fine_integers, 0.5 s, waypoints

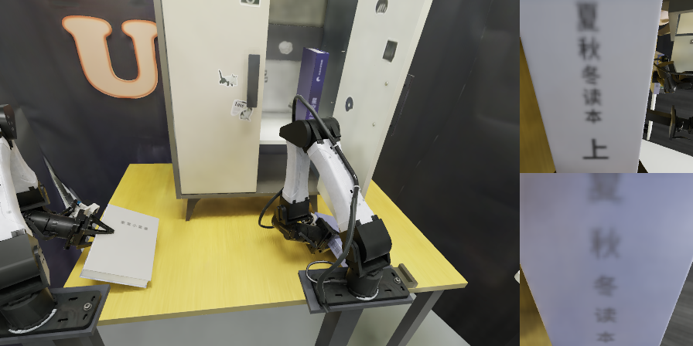R 256 -392 68, 13 -91 -39, 6 -39 92, 35. L 296 309 96, 15 -86 -49, 1 -49 87, 35. Camera -320 -17 683, 84 -15 -52, -14 -99 7
25561,-39221,6835,19708,1438,844,3525,29594,30938,9631,20846,1069,1541,3549

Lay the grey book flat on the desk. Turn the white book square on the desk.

26856,-38899,7811,19513,1244,1436,0,29594,30937,9631,20832,1072,1556,0
